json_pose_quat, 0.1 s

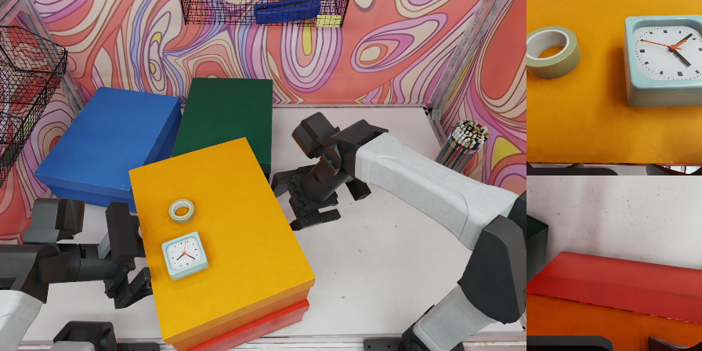R 244 -34 168, 6 35 -94, -91 -36 -19, 71. L 130 206 153, 29 -72 -64, -93 -36 -2, 70. Camera -110 3 768, 60 -1 -80, -2 -100 1
{"right": {"position": [0.244, -0.034, 0.168], "rotation": [0.165, -0.821, 0.542, 0.071], "gripper": 0.071}, "left": {"position": [0.130, 0.206, 0.153], "rotation": [0.234, 0.743, -0.515, 0.357], "gripper": 0.070}}

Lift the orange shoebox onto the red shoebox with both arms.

{"right": {"position": [0.229, -0.035, 0.166], "rotation": [0.164, -0.818, 0.540, 0.113]}, "left": {"position": [0.129, 0.201, 0.164], "rotation": [0.256, 0.718, -0.523, 0.381], "gripper": 0.071}}
